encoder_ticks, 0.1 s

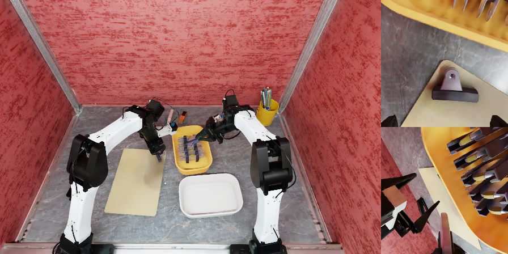R joints 10 118 98 -53 -50 41, 416 -102 158, 4 77 -63, -37 -57 -73, 7. L joints -26 128 111 -62 3 36, 422 86 86, 13 -12 -98, -89 -46 -6, 78. Camera -128 -62 888, 63 0 -77, 0 -100 0
2162,3394,3162,1440,1482,2518,7,1751,3501,3306,1338,2083,2457,78

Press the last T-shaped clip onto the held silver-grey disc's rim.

2163,3407,3167,1421,1472,2532,0,1752,3523,3312,1307,2104,2479,79
